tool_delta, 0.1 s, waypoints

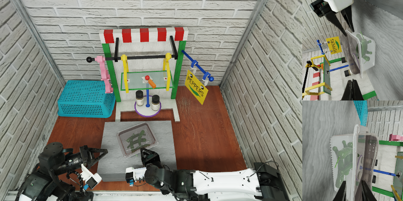R -28 703 275, -49 34 80, -17 -94 29, 23. L -188 670 261, 86 27 44, -29 96 -1, 0. Camera 903, 1 78 62, 100 -1 0

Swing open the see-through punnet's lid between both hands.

R501499500499500500501 L501500500500500499500
